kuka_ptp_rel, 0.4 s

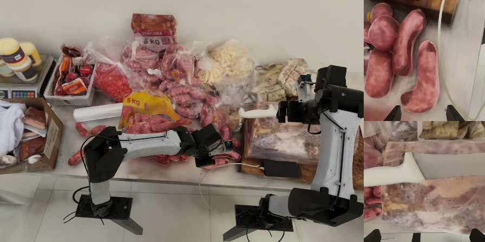R joints -12 77 97 -84 -5 -11, 275 -355 306, 43 0 -90, -1 -100 0, 94. L joints -63 107 78 -33 2 17, 200 -98 98, 18 -43 -88, -98 -18 -11, 49. Camera -159 -8 914, 54 4 -84, 6 -100 0

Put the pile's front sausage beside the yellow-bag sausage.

R: GRIP(94.2)
L: PTP_REL {A1 0.73, A2 0.89, A3 -0.10, A4 -0.26, A5 1.54, A6 -0.18}
L: GRIP(54.5)
